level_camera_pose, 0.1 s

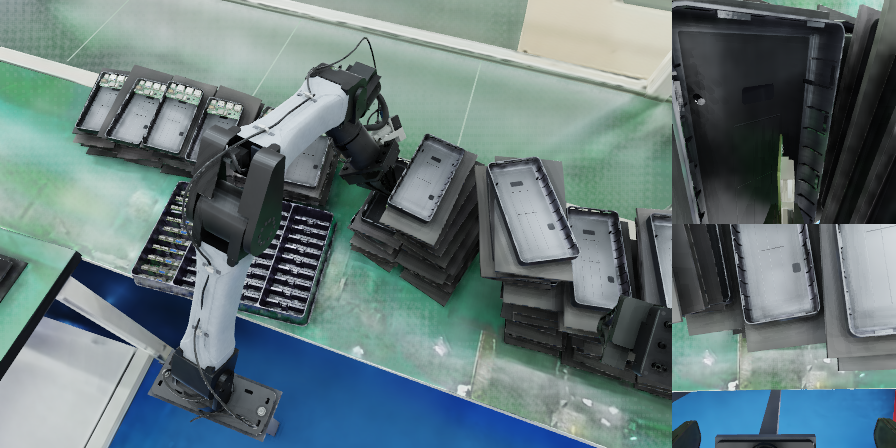R 340 453 116, 15 89 42, 94 0 -34, 92. L 105 638 436, 59 76 -27, 70 -65 -31, 6. Camera 758, 0 87 50, 100 0 0
R585613279515589542594500466092 L526660359559576473570435469006

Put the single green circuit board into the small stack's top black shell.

R585613279515589543594500466092 L526660357558577473571436471000
